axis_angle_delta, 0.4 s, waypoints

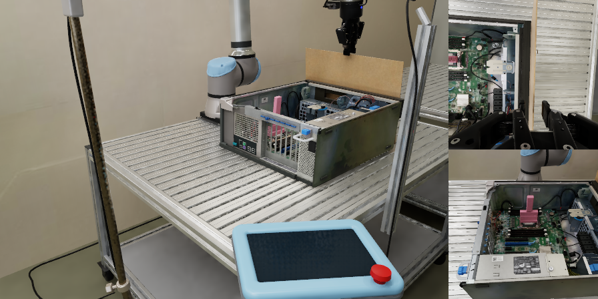R 429 232 311, 1 14 -99, 1 99 14, 30. Camera 1218 -1045 525, -70 61 -39, 66 75 0

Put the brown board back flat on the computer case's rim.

position: 0.0 0.5 -3.3; rotation: -0.39 0.91 -0.17 0.2; gripper: 2.9
